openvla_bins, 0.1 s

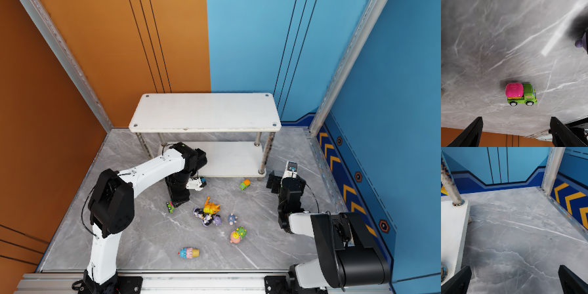R 271 119 821, 24 -48 84, 97 17 -18, 96. L -187 200 780, -34 69 64, 37 72 -58, 75. Camera 796, -1 -64 -77

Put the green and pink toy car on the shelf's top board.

128 128 128 128 128 128 255 128 128 128 128 128 128 196
